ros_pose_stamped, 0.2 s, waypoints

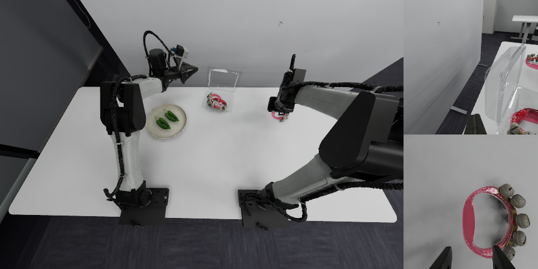R 430 -387 67, 37 -37 -85, -30 -91 27, 40. L 595 45 166, 36 -93 -9, -93 -36 0, 0. Camera 60 2 568, 39 2 -92, 2 -100 -1
right_pose: {position: {x: 0.4296, y: -0.3874, z: 0.0665}, orientation: {x: 0.955, y: -0.121, z: 0.215, w: 0.167}}
right_gripper: {position: 0.0401}
left_pose: {position: {x: 0.5953, y: 0.0454, z: 0.1663}, orientation: {x: 0.610, y: -0.415, z: 0.557, w: 0.382}}
left_gripper: {position: 0.0000}

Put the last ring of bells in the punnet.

right_pose: {position: {x: 0.4424, y: -0.3951, z: 0.0426}, orientation: {x: 0.951, y: -0.120, z: 0.232, w: 0.168}}
right_gripper: {position: 0.0405}
